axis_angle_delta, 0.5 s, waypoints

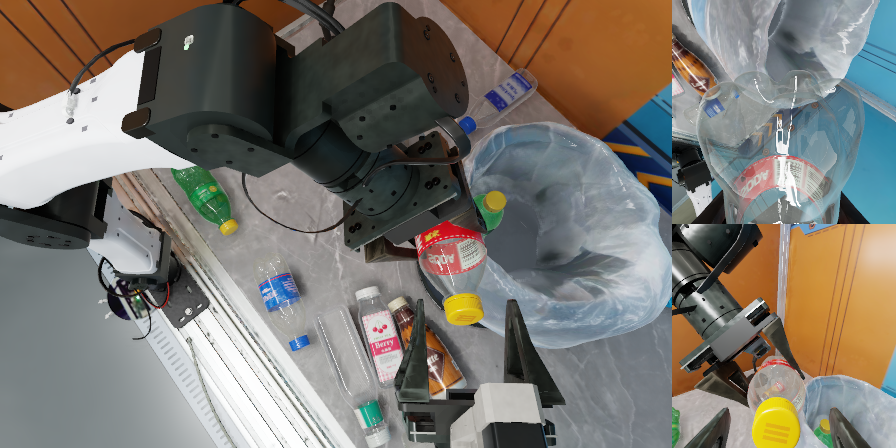R 248 -41 393, 64 77 10, 76 -64 6, 69. L 294 17 366, 37 -63 -69, 73 -26 63, 56. Camera 148 -1 747, 18 23 -96, 77 -63 0

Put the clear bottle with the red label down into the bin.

right position: 0.2 0.4 -0.2; rotation: -0.37 0.37 0.85 1.0
left position: 0.0 0.0 0.0; gripper: 5.1
